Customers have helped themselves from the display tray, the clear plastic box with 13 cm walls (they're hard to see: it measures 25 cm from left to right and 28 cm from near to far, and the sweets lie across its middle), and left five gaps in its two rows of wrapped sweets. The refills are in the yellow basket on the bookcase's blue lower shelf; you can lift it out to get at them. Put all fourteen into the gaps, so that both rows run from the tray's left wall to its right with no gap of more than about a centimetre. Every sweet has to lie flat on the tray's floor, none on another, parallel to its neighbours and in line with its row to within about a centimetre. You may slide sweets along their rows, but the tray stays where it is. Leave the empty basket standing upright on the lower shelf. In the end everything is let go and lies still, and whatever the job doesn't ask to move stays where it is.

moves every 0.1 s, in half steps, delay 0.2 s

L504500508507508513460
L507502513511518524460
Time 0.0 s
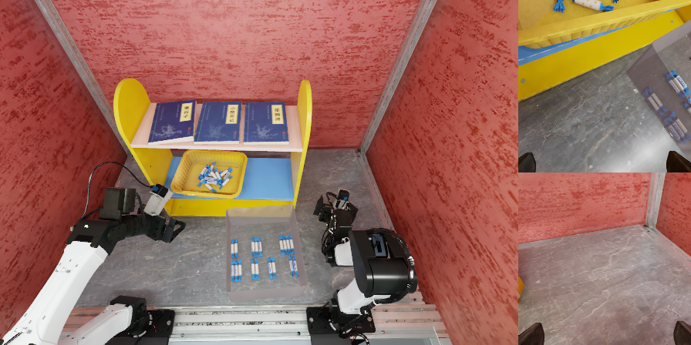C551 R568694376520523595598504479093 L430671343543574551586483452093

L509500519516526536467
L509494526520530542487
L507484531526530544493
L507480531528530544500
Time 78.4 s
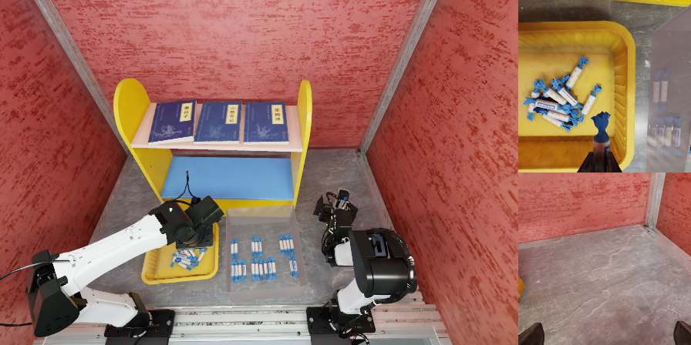C551 R568694376520523595598504479093 L452684332496595530600501508010

L550488474499496504500
L553500471498494506500
L568502469500494506500
L556502474501496504500
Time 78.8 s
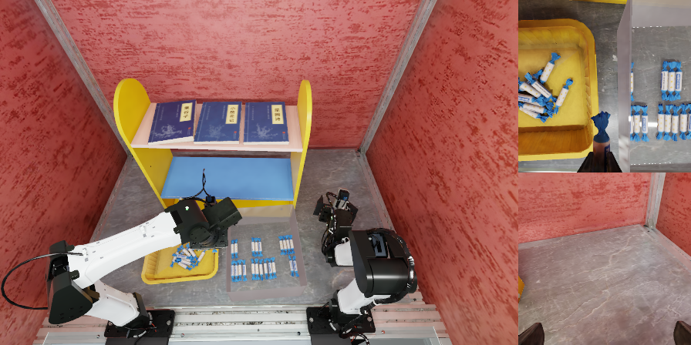C551 R568694376520523595598504479093 L464679329498595531600500506010

L553510477501494504500
L554518475501494504500
L569524473501494504500
L554522475
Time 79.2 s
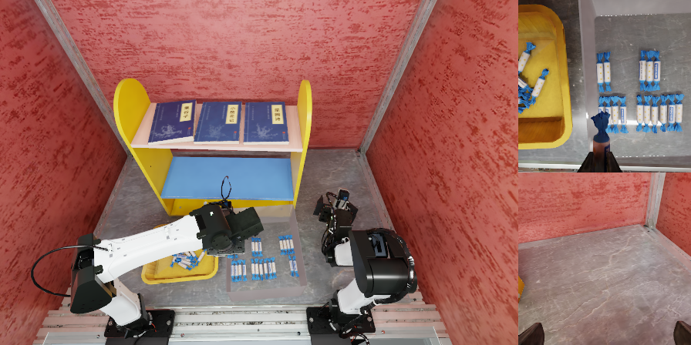C551 R568694376520523595598504479093 L475680326497595531600501506010

L538540480501496504500
L526556485501494504500
L529576486
L523570486
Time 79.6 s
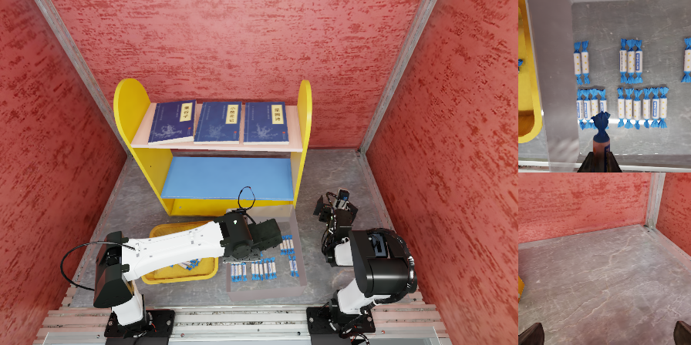C551 R568694376520523595598504479093 L485684322495595531600503507010

L514580488
L506582494
L501590496
L503582497501500503500
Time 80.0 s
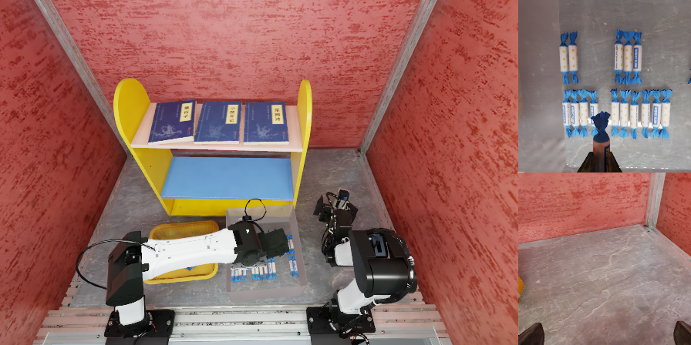C551 R568694376520523595598504479093 L488694321493595530600505509010

L507570498
L507558498
L502552494
L498546493
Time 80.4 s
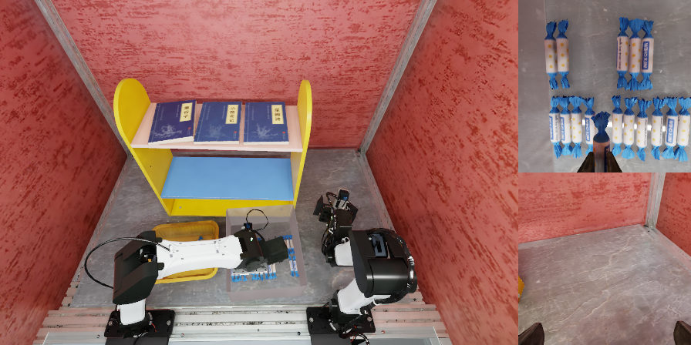C551 R568694376520523595598504479093 L488705321492595530599505509010

L496542492
L494538492
L494536492
L492534491
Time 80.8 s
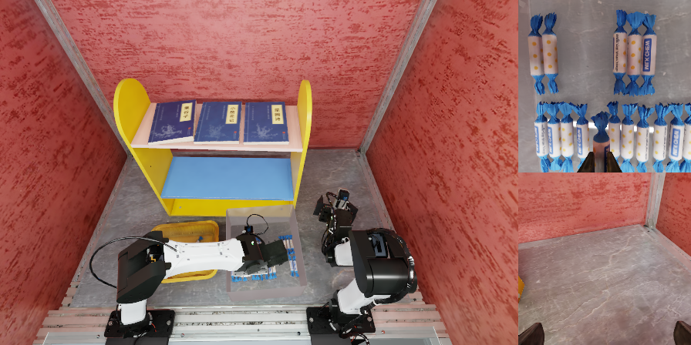C551 R568694376520523595598504479093 L489710322493595531600504509010

L492534491
L490532491
L490526491
L488522490
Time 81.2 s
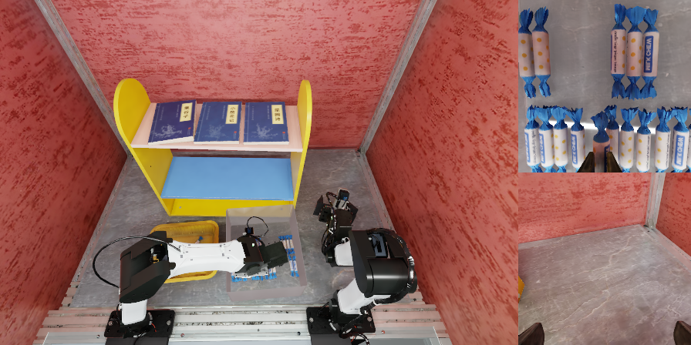C551 R568694376520523595598504479093 L489713322494595531600503509010

L488518490
L487518490
L487518490
L485518489
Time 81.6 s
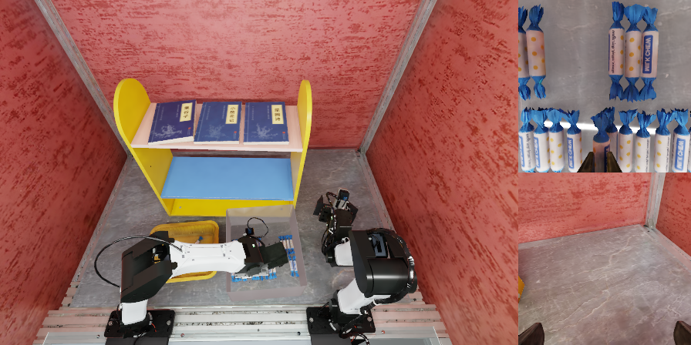C551 R568694376520523595598504479093 L490714322494595531600503509010

L488514490
L494508494
hold
hold
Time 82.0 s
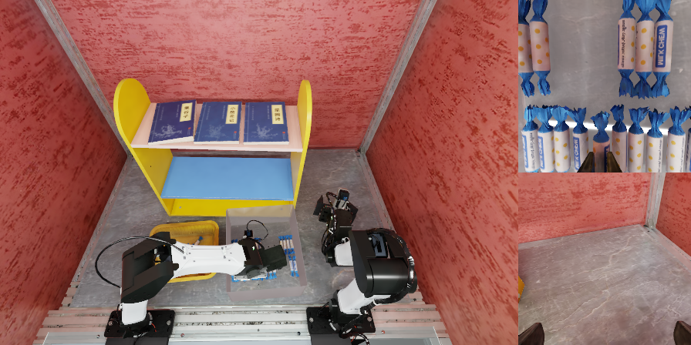C551 R568694376520523595598504479093 L488716321492595531599505509010

hold
hold
L500496500501500498511
L502492501501500498511
L502474501502500492508
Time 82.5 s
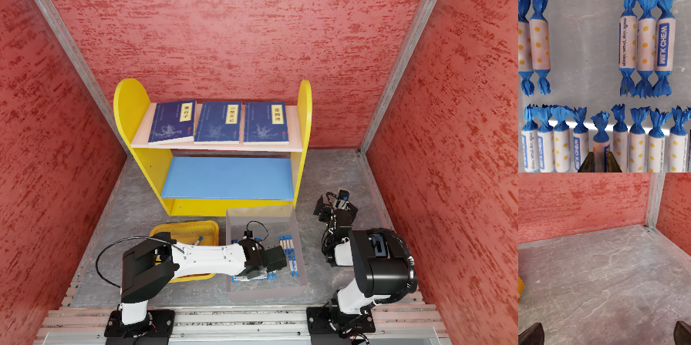C551 R568694376520523595598504479093 L488716321492595531599505509011

L504456501504500487500
L505414504506506494500
L508370507506512500500
L502338515507520511500
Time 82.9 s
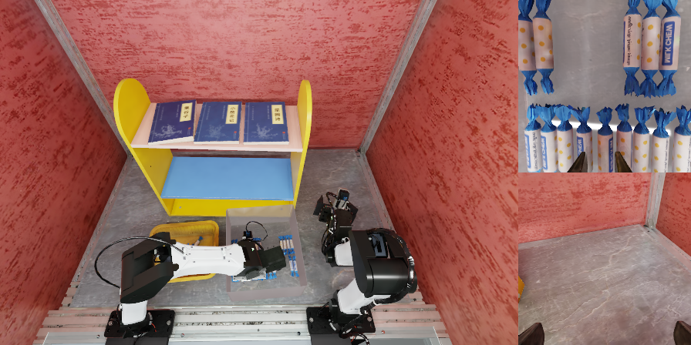C551 R568694376520523595598504479093 L487715320492595531599505509020

L486324519507526519500
L433350525491526516500
L390378531476524509500
L369422530468518503500
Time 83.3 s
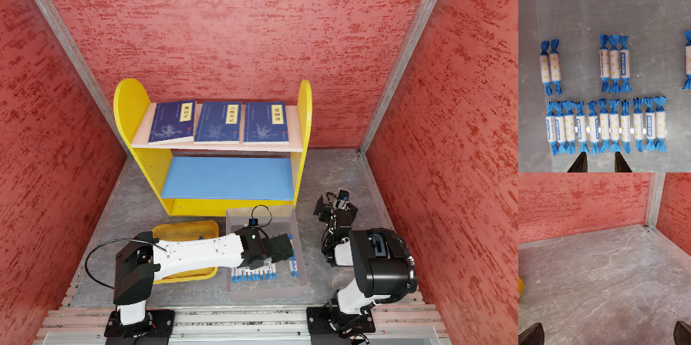C551 R568694376520523595598504479093 L491695323494593535600505502020

L380454521464516495500
L400484504463520492500
L440496492469520492500
L448506492483526488500
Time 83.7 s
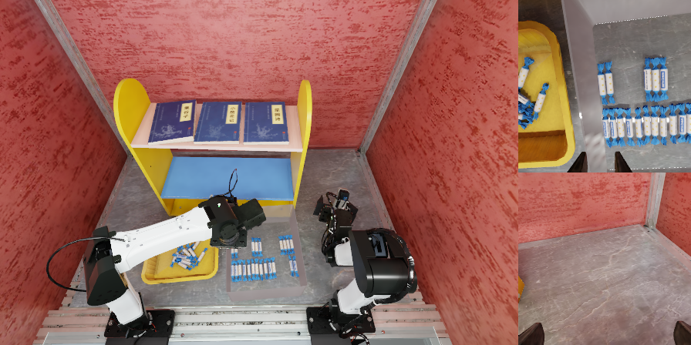C551 R568694376520523595598504479093 L473684332494597525600507499020

L445514493494530486500
L435520499501534484500
L463504510505526483500
L478512516512528481500
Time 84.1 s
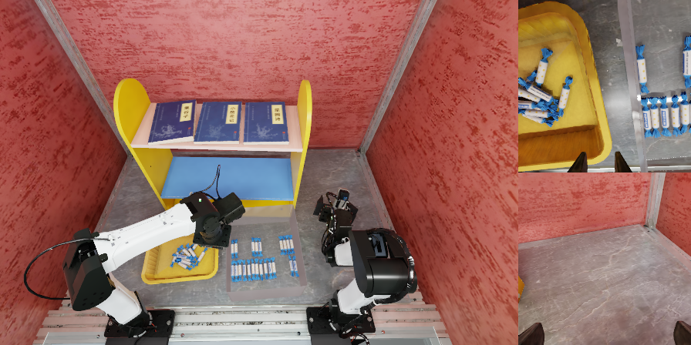C551 R568694376520523595598504479093 L460689331494599515599507490020

L481526515516532482500
L469540511518532483500
L476526516518528483500
L495516522519524481500
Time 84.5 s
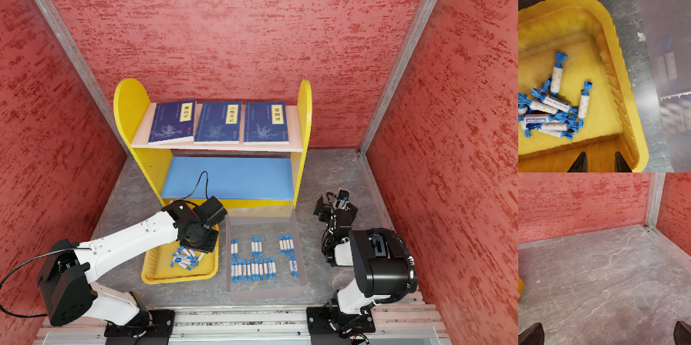C551 R568694376520523595598504479093 L450695331498599517598506479020

L509512524519522481500
L511514520516518484500
L511510518513514485500
L513504519511512485500
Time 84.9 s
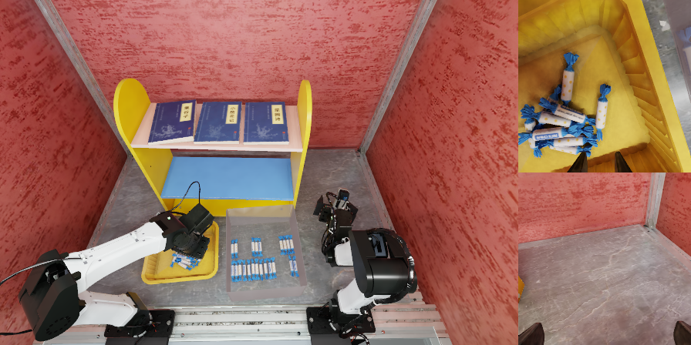C551 R568694376520523595598504479093 L445702331502598522596505471020

L513498519511510485500
L512498514511510485500
L512496514510510487500
L513496512510508487500
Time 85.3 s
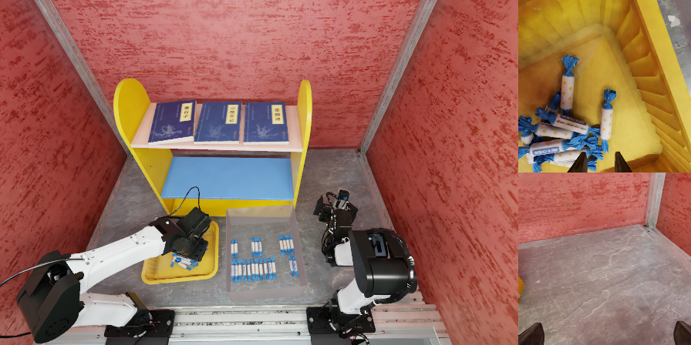C551 R568694376520523595598504479093 L443706331503597523594505467020

L512494514509508486500
L515490513509506486500
L517486514508506488500
L519482512508504488500
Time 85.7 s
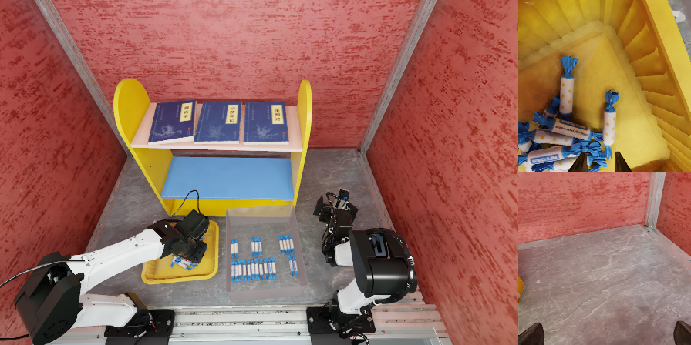C551 R568694376520523595598504479093 L443708331504597525594505465020

L517482512506504487500
L515482511505504489500
L516482509505504489500
L514484509505504489500
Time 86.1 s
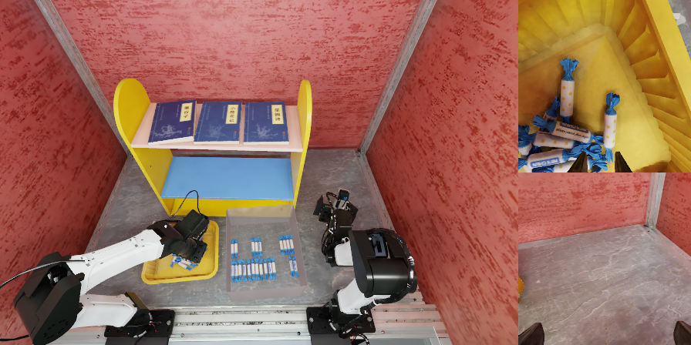C551 R568694376520523595598504479093 L443708332505597525594504465020

L510488507504502493500
L506494506
L503498503
hold
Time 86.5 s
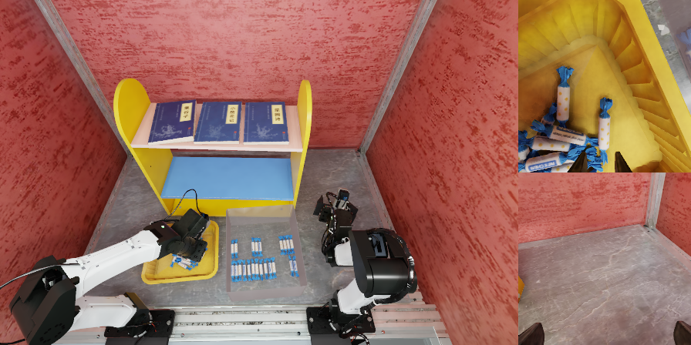C551 R568694376520523595598504479093 L444707333510596527593501464020

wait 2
L501518503500502500500
L503534503
L504548501497504501500
L499544496
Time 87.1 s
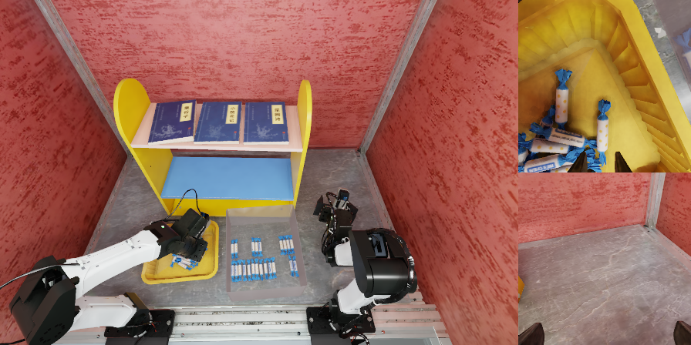C551 R568694376520523595598504479093 L445707333511595528593500463020

L499538496
L499532497
L497534495
L495530494
